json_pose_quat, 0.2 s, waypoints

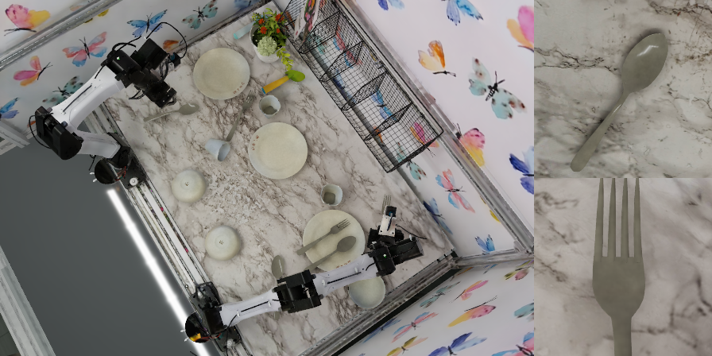R 604 -363 61, 51 38 -77, 72 -68 13, 9. L 238 362 190, 23 4 -97, 21 -98 1, 89. Camera 197 -303 1445, 13 20 -97, 84 -54 0
{"right": {"position": [0.604, -0.363, 0.061], "rotation": [0.074, -0.857, -0.390, -0.330], "gripper": 0.009}, "left": {"position": [0.238, 0.362, 0.190], "rotation": [0.009, -0.987, -0.107, -0.119], "gripper": 0.089}}

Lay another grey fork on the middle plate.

{"right": {"position": [0.605, -0.362, 0.056], "rotation": [0.081, -0.856, -0.391, -0.328], "gripper": 0.000}, "left": {"gripper": 0.090}}
